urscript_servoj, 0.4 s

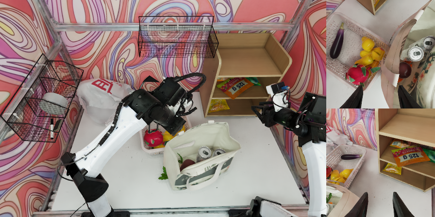R joints -18 63 72 -43 -38 -22, 322 -303 339, 82 38 -43, 42 -91 -1, 34. L joints -48 98 118 -79 -3 2, 271 18 308, 37 -34 -86, -73 -68 -4, 50. Camera -131 63 872, 65 0 -76, -1 -100 -1
servoj([-0.3098, 1.1065, 1.2639, -0.7510, -0.6555, -0.3918]) # right
rq_move(159) # right
servoj([-0.8438, 1.7184, 2.0510, -1.3702, -0.0446, 0.0262]) # left
rq_move(112) # left

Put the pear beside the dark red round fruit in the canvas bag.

rq_move(158) # right
servoj([-0.6139, 1.9103, 1.9662, -1.0995, 0.1780, 0.1328]) # left
rq_move(93) # left
